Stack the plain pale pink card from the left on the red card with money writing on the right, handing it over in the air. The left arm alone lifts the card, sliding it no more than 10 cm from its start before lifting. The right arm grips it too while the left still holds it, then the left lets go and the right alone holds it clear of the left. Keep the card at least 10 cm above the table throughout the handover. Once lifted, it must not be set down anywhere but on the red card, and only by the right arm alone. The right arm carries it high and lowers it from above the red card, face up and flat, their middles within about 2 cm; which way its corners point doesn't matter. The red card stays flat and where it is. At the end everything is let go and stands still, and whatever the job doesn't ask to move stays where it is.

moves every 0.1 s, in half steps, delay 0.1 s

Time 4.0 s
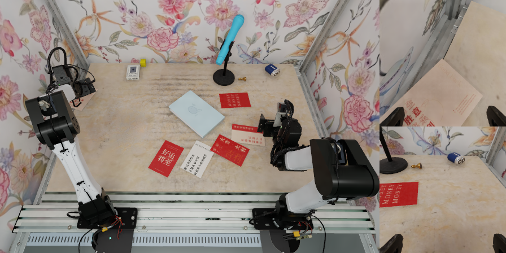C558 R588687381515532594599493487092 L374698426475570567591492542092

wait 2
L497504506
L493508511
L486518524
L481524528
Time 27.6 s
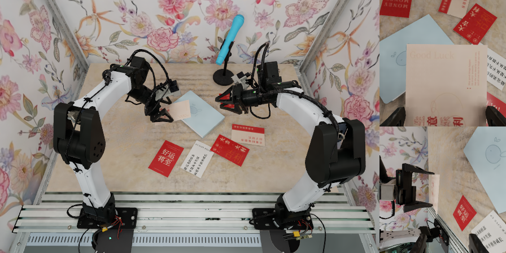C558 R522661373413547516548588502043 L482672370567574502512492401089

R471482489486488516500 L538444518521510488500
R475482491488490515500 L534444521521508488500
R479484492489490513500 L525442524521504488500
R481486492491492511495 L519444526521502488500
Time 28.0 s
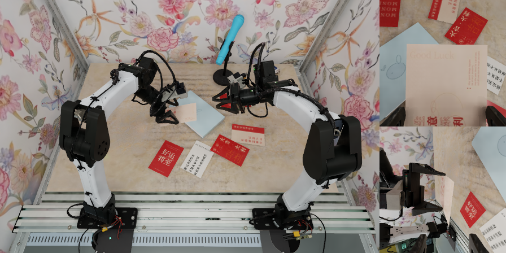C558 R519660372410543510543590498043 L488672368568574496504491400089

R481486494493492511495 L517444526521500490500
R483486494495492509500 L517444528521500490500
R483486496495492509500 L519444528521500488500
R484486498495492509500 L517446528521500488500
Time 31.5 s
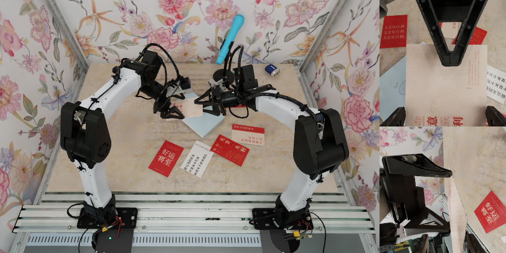C558 R502661370407536501535593497039 L494665370572570499499500400089

R503512510502506500495
R505516508502504498495
R505516506500504498490
R505516506502504498490
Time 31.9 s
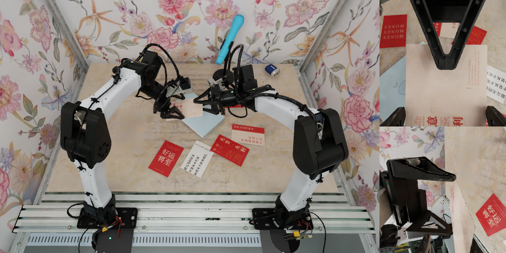C558 R502660371406535502535594497033 L493665370572570499499499400089

R504512504502504498490
R504508504502504498490
R502500504502502500490
R500498502502502500490
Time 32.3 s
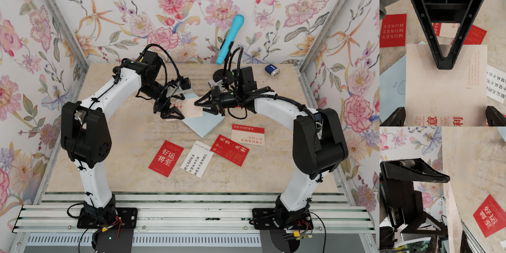C558 R502663371407536504536593497018 L493666370571570499499499400089

R500498500500500500492
R500498500500500500494
R500494500500498502495
R500494498500498502495
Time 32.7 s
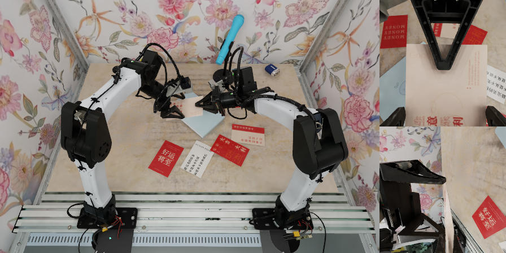C558 R502663372407537505537593497004 L494665370572570499499500400089

R498492496 L500504498
R498494496 L500504498
R500494496 L500504498
R500494498
R500494498500498502505
R500496498
R500496496
R498496496
R498496496 L498502498500500500514
R500496498
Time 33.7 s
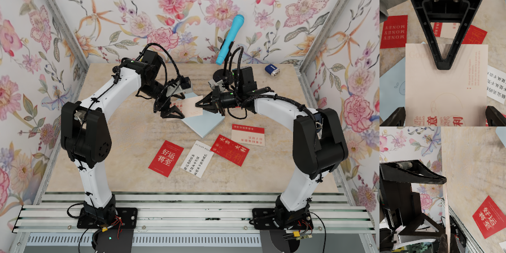C558 R502663372407536505536593497001 L494665370572570499499500400090

R500496500
R498494500
R498496500 L500496502
L500496504
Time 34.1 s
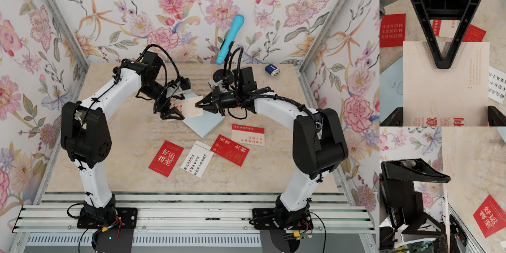C558 R502663371407536504536593497002 L494666369572570498499498400091

L496488502
L490482503
L470466503502496500500
L452450503504492500500
R511502509 L430440501506484499500
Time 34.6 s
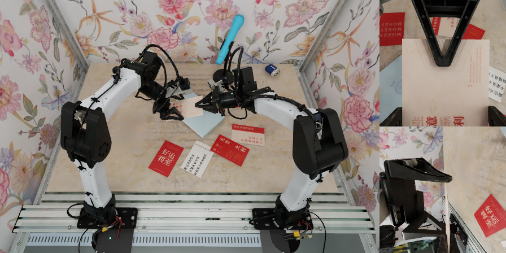C558 R502662371406535503535594497002 L492666369571570498500497400091

R519504510500504498500 L415432497508478499500
R521504512 L421434490510478499500
R546508521500508496500 L422446480506478499500
R565510529500510496500 L421460478502476500500
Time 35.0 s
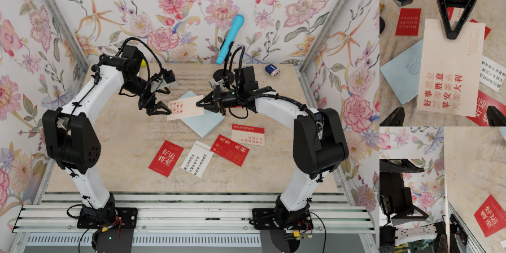C558 R503662372406534504534594497002 L480657370571570509512501401092

R569514529500510496500 L428470481500476500500
R573516529498508496500 L442472486500480500500
R573518527498506496500 L461476488500486500500
R579522530496506496500 L469480487498490500500
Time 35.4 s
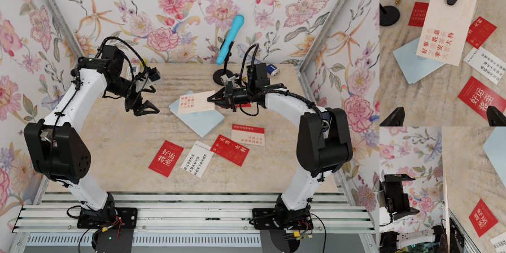C558 R515661378407534510534594497002 L470654369569570518522503403092

R583528530494508497500 L479486488498492500500
R585532527492508497500 L485488489498494500500
R583530524492506497500 L493488489
R581528524492506497500 L495488490
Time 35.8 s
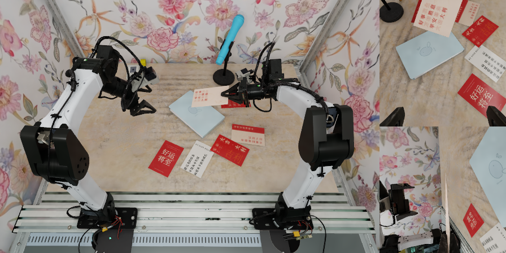C558 R528662385408535516534594495002 L467653369569570519525502403092

R581528522492506497500 L495488490
R580528520492506497500 L495488490
R581528522492506499500 L495488492
R579526526490506499500 L495492494
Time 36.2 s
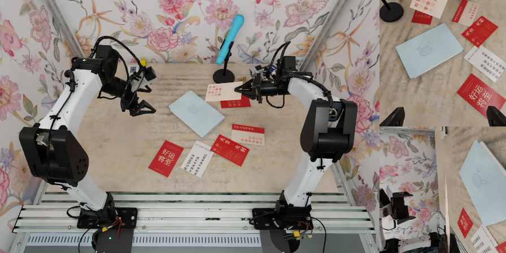C558 R542663392409536521535593494002 L467652368569570520526502403092

R575526524490506499500
R568524531488506501500
R560522538488506501500
R555520543488506501500
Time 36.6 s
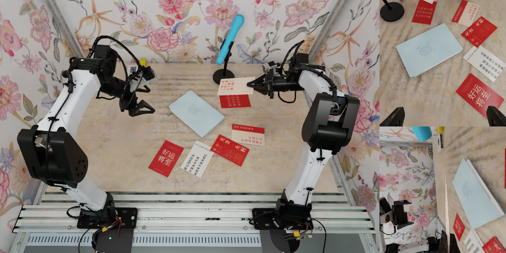C558 R555664400411536526536593493002 L467651367568570520527502404092

R545532546486506501500
R539546548486508501500
R520574538484506504500
R505596526484504504500
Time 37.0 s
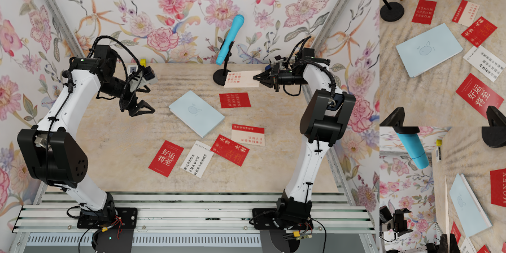C558 R562666409412537529536593493002 L467651367568570520527502404092

R497586512486504503500
R493584507488502501500
R492580503490502501500
R492578505490502501500
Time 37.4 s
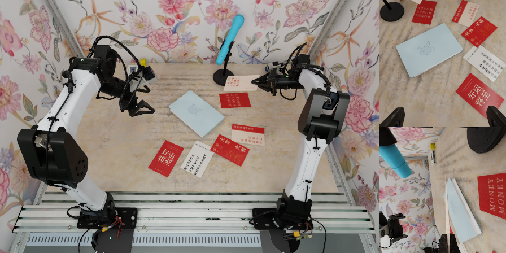C558 R563675413412536530535593490002 L466651367568570520527502404092

R490576499488502501500
R490570497488500501500
R489562495488500499500
R491556495488500499500
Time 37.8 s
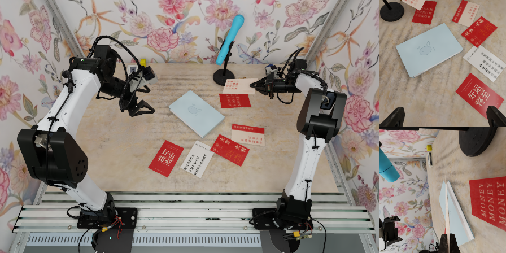C558 R563682414412536531535593491002 L466651367568570520527502404092

R491556491488500501500
R491558491486500501500
R493554489486500501500
R491554489486500499500
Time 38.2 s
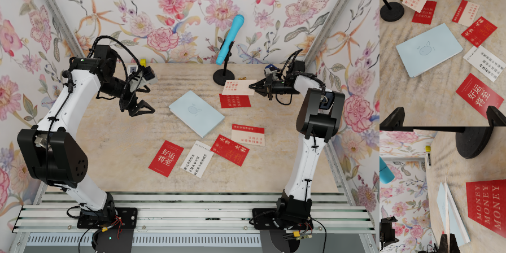C558 R563685414412536532535593491002 L466651367568570520527502404092

R491552487486500499500
R491548487486500499500
R493546487486500501500
R493544487486500501500
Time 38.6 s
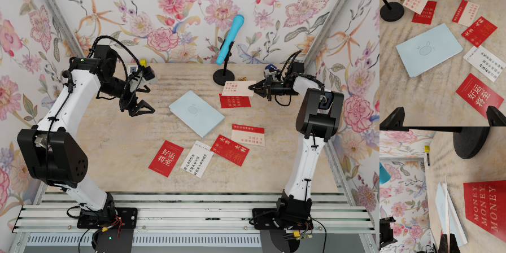C558 R562686414412536532535593492002 L466651367568570520527502404092

R493542487484500502500
R493540487484500502500
R493540487484500502500
R493534487486500499500
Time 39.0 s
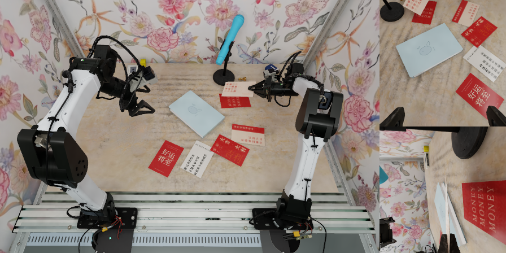C558 R562688414412536531535593491002 L466651367568570520527502404092

R495524490490500499500
R497510494494500499500
hold
hold
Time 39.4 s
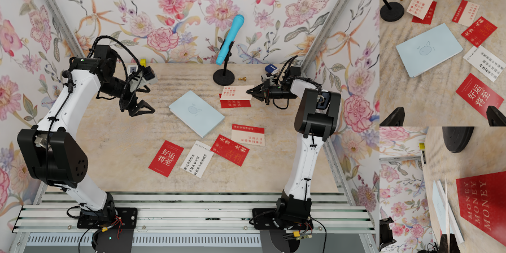C558 R561691413412537529534593486002 L466651367568570520527502404092

hold
hold
hold
hold
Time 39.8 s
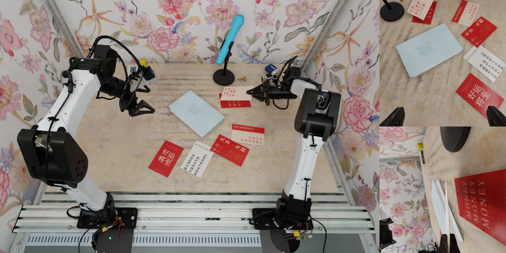C558 R561692412412537529534593485002 L466651367568570520527502404092

hold
R500504502
R498510504
R496524504
R493536507
R492540505
R492538503
R496524502
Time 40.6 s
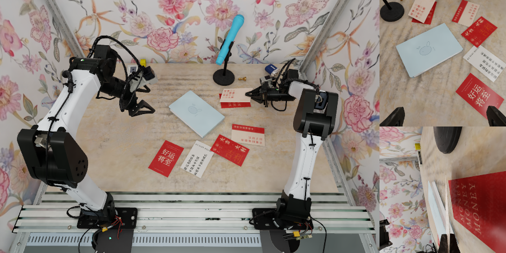C558 R561696413412538529535593485002 L466651367568570520527502404092

R498516502
R500510502502500500520
R502512500500500498520
R506516497497500492515
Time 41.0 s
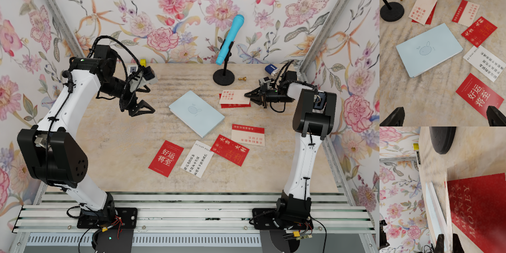C558 R561698413412538529535593486014 L466651367568570520527502404092

R512516497497500488500
R520516496496500482500
R526512495498500480500
R539508490498500482500
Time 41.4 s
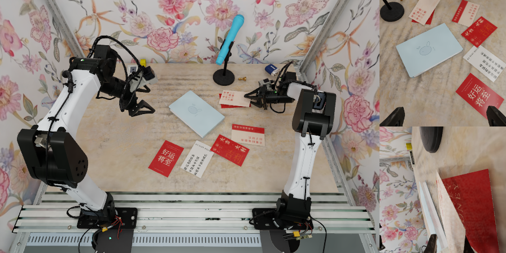C558 R562701412414543527539590483022 L466651367568570520527502404092

R551508485499500486500
R564498481499500490500
R570492481499500494500
R562464480500500496505
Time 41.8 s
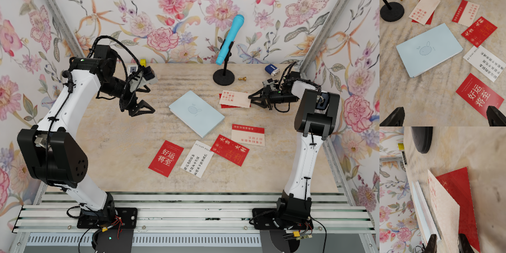C558 R568702411417549527545587482022 L466651367568570520527502404092

R548438479500498498505
R530412481500496498536
R520390484502496500534
R512398485502498500531
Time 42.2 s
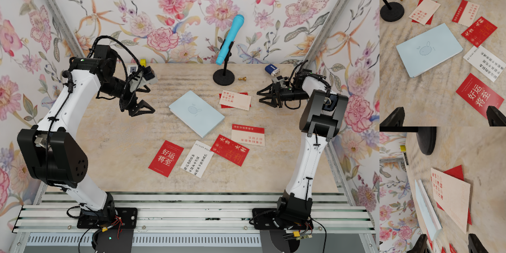C558 R576695409418550527547587482050 L466651367568570520527502404092

R508412483500500500514
R508434483500500500507
R507442489
R510448495508500499500
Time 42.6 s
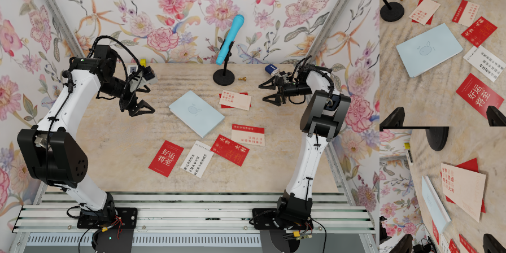C558 R576688408417550525546586480072 L466651367568570520527502404092

R510454495508502499500
R510456497510502497500
R510458499510502497500
R508462499508502499500
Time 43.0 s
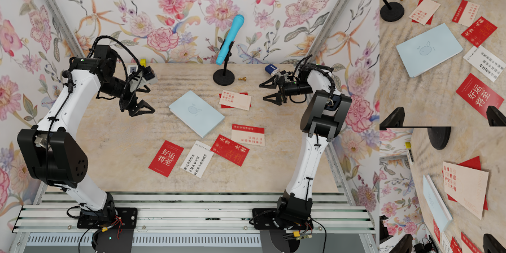C558 R576686408417550525546586480072 L466651367568570520527502404092

R504476498
R500492498
hold
hold
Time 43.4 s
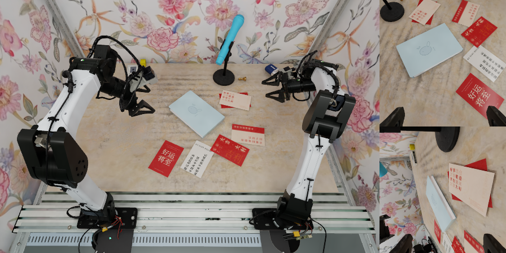C558 R577682408418550527547587482072 L466651367568570520527502404092

hold
hold
hold
hold
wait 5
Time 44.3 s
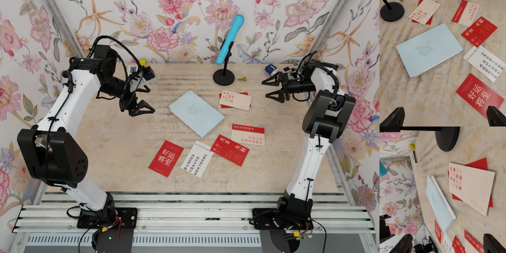C558 R577682407417550527546587482072 L466651367568570520527502404092

hold
hold
hold
hold
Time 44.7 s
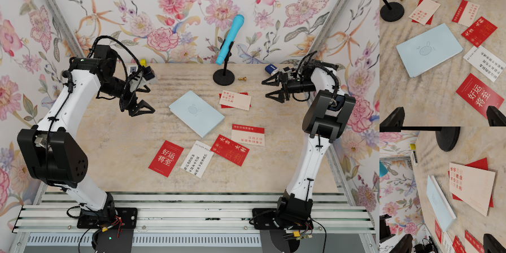C558 R577681408417549527546587482072 L466651367568570520527502404092

hold
hold
hold
hold
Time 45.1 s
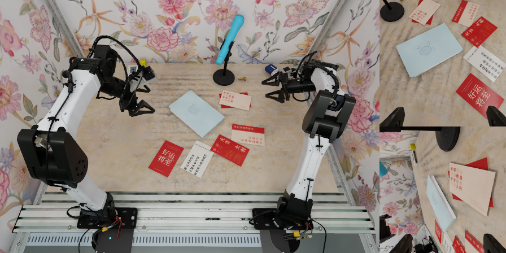C558 R577681408417549527546587482072 L466651367568570520527502404092

done
